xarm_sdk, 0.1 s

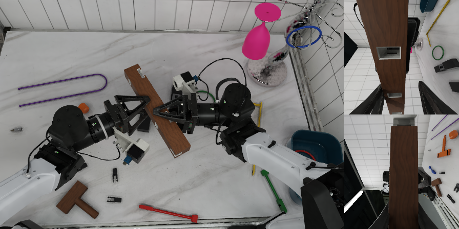R 278 -1 256, 1 100 -1, -2 -1 -100, 32. L 303 30 245, 48 -88 -5, -5 3 -100, 59. Camera 0 11 849, 42 -7 -90, -3 -100 6
right.set_servo_cartesian([278.4, -1.0, 256.2, -90.5, 1.1, -0.5])
right.set_gripper_position(299)
left.set_servo_cartesian([303.2, 29.8, 245.0, -92.7, -1.6, -151.2])
left.set_gripper_position(548)

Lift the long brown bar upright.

right.set_servo_cartesian([278.4, -1.0, 256.4, -90.5, 1.1, -0.5])
right.set_gripper_position(184)
left.set_servo_cartesian([312.2, 24.3, 255.4, -90.9, -0.4, -150.7])
left.set_gripper_position(554)
